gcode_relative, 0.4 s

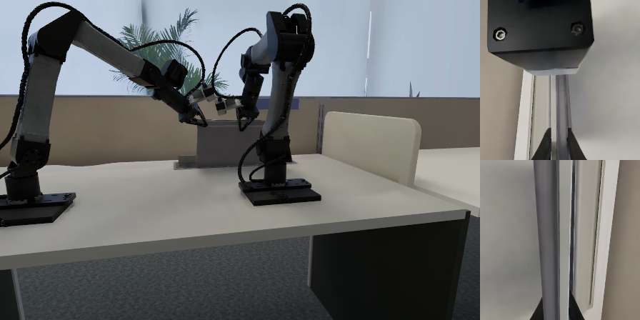R 273 -277 159, 39 16 -91, 92 -1 40, 15. L 267 -141 178, 29 -74 -61, -89 2 -45, 13. Camera -734 -39 252, 95 -22 -20, -22 -97 0

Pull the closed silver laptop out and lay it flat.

T1 G91 G1 X7.5 Y0.8 Z4.3 A-0.2 B-1.8 C0.1 S0.0
T2 G91 G1 X6.2 Y-0.2 Z4.2 A-0.3 B-1.6 C-0.1 S0.0
